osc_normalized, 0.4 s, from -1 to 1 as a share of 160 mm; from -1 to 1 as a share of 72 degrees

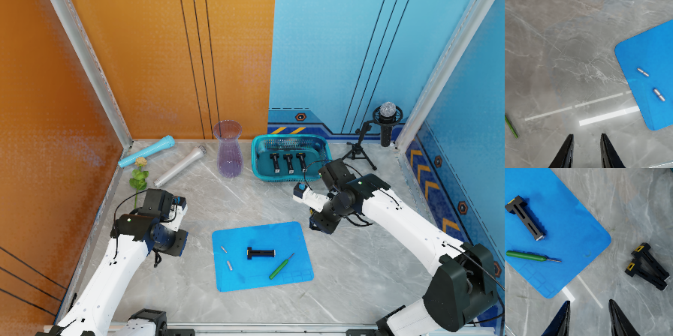R 289 -135 145, 19 27 -94, 82 -58 0, 37. L 228 266 132, 32 -9 -94, -26 -97 0, 27. Camera -132 55 900, 64 0 -77, 0 -100 1

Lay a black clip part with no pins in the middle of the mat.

[-0.001, 0.000, -0.003, 0.000, 0.000, 0.000, 0.19, 0.000, 0.000, 0.000, 0.000, 0.000, 0.000, 0.42]
